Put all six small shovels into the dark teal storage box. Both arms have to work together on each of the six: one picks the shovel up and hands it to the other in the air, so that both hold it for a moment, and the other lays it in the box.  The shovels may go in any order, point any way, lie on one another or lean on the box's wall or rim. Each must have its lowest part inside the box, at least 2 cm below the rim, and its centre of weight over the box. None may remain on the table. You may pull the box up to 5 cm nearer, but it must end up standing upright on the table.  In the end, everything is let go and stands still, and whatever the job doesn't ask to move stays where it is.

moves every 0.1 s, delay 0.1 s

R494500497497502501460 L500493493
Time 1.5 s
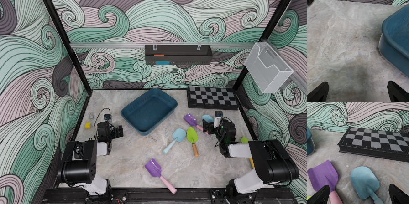C550 R587699381494534594599494509094 L437713377498556583600494506093

R488499495493504503460 L500486487
R476497490486508506471 L503472472501501500500
R469491488482513508491 L505461461
R465491484477518509495 L522464453502509500500
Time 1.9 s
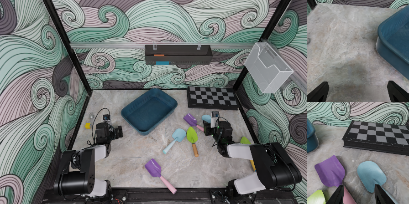C550 R578698379494543590600498508046 L437704371498553585600495505093

R467499478471522509500 L538475449501515500500
R472510472467524509500 L555493449500523500461
R475513468465525508500 L562501450499526500461
R476519466464526507500 L563500453501527501480
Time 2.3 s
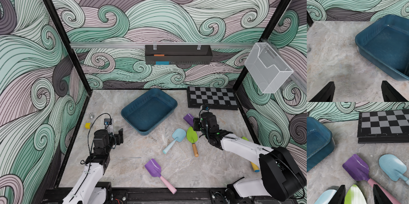C550 R561693376498563578599511493045 L452692357515544588599495486055

R475522465463525506500 L563496455503527501500
R474522463464525506500 L555495460504524502500
R473520462465524506500 L546495465504519502500
R470521461465523507500 L529500476502511503500
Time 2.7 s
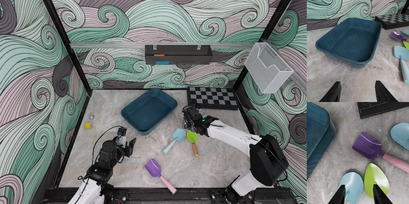C550 R548697370505585553595513470045 L474687343543537582589496454055

R467521461465522507500 L517500485502506502500
R466521461465522508500 L503502495
R464520460465521508500 L497501499
R467517461467520507500 L497500500
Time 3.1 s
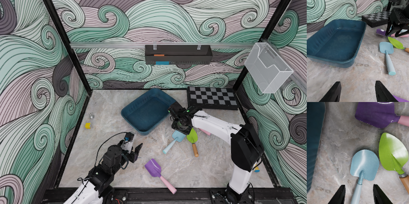C550 R535703363502597524586511450045 L479687339548537579586499449055

R469515463469518506500 L498500500
R479510469475514504500
R487507474481510502500
R496503479487507500500
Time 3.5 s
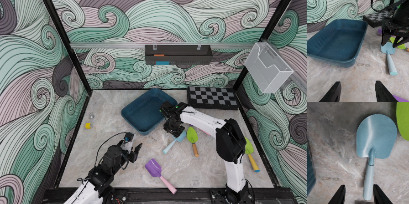C550 R525706357496600502577505436045 L478687339547537580586499449055

R500501484491504498500
R502501488494502497500
R502501491495501497500
R502502492496501497500
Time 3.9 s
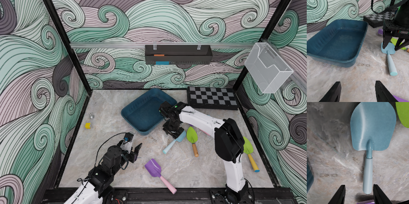C550 R524706355495600498575503434045 L478687339547537580587499450055

R503502492496500497500
R503502493497500497500
R502501495497500498500
R501500498
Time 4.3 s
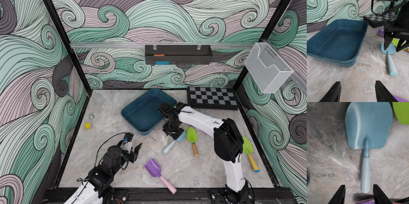C550 R525707353497600495575499434045 L478687339547537580587499450055

hold
hold
hold
hold
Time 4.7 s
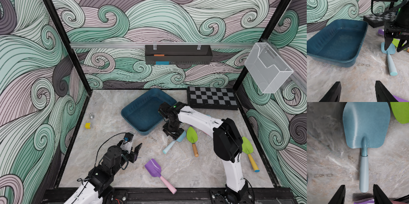C550 R525707353497600494575498434045 L478687339547537580587499450054

hold
R504506498
R508512494
R509525493
R507532495
R501528501504499503500
R497526506505499504500
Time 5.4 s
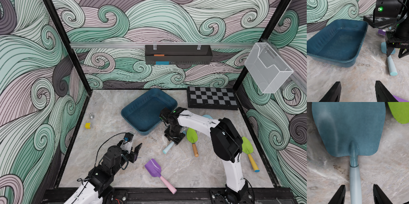C550 R528717349501600490575493434045 L478687339547537580587499450055

R495519507505499504500
R496516506504500503500
R498512504
R500509502
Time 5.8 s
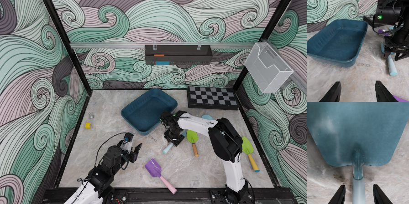C550 R527721351497600494575498434045 L478687339547537580587499450054

R501507501
R502506499
R503506499
R503506498
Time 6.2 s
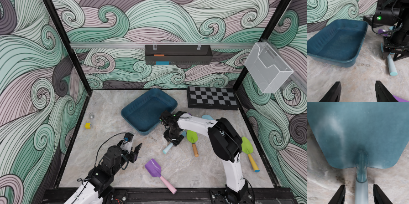C550 R527722351497600495575499434045 L478687339547537580587499450054

R503504499
R502502500
hold
hold
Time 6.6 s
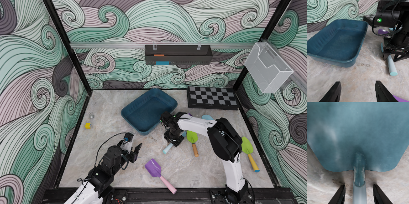C550 R527723351497600494575499434045 L478687339547537580587499450054

hold
hold
R500500500500500500460
R500500500500500500460
